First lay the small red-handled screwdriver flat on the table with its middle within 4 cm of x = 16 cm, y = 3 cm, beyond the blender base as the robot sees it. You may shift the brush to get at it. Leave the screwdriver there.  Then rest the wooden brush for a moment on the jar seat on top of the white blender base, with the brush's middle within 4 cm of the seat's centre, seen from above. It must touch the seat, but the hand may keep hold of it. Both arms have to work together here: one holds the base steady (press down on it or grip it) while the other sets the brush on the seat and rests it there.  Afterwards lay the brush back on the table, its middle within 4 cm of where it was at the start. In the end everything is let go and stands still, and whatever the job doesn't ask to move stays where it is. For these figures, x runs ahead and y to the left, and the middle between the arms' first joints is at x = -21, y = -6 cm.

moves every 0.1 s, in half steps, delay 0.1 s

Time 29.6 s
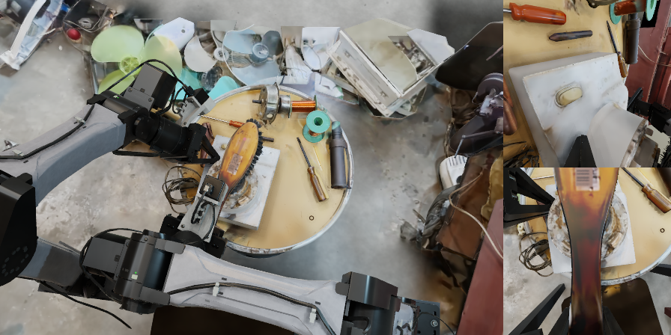C575 R482670268519589542591500459029 L485687304571568481565427480000

R504498502 L489522493497500511500
R504478500 L489520493499500510500
R506460499 L489520493499500510500
R533454492499500498490 L488508496499500510500
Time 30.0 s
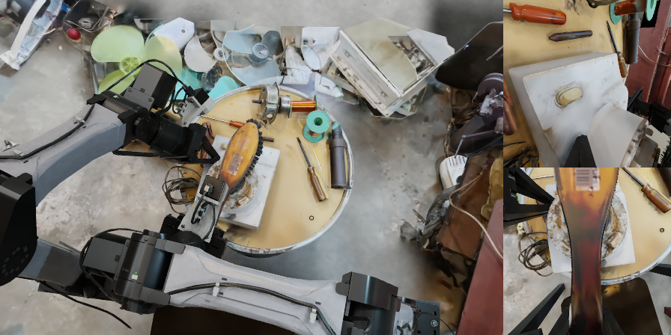C575 R482670268519589541591499459029 L485687304571568481565427480000

R558452491501500502490 L485496498497500511500
R576454491 L486488499499500510500
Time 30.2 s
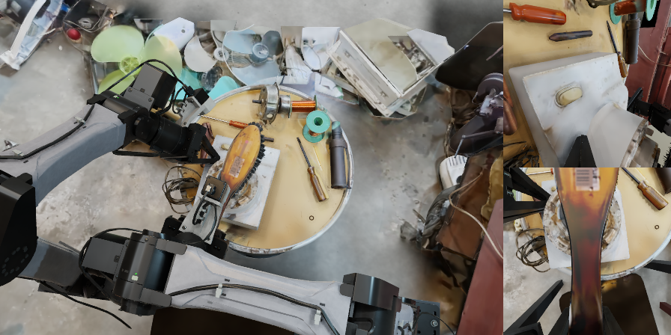C575 R484668266519590538591498459029 L485687304571568481565427480000

R586460492 L474470504499500510500
R583470499507500503490 L464454510500500507500
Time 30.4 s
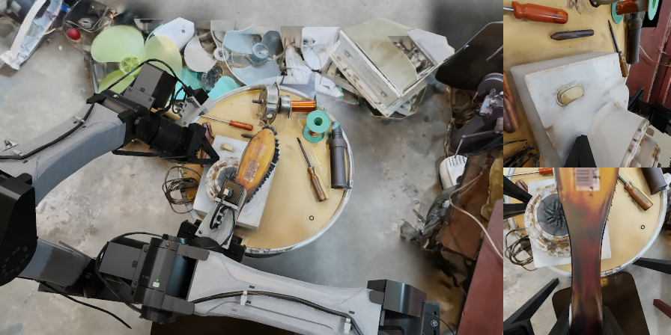C575 R491665264519591537591497459029 L484687303570569480566428481000

R584484501505500501490 L460438515
R552488508507500503490 L468440517
